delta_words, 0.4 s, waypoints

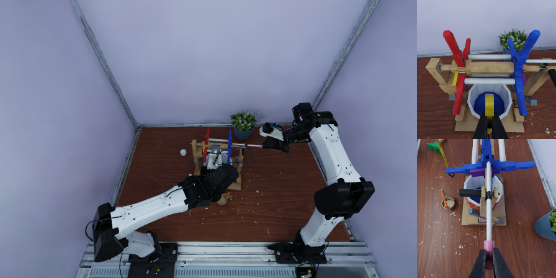R 227 605 458, -69 71 15, 12 -9 99, 11. L 15 608 383, 9 41 91, 99 0 -10, 8. Camera 895, -2 77 64, 100 3 0

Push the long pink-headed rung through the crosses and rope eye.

R left 3 up 3 near 1 tipaway 0 close 11 L right 0 tipaway 0 close 8
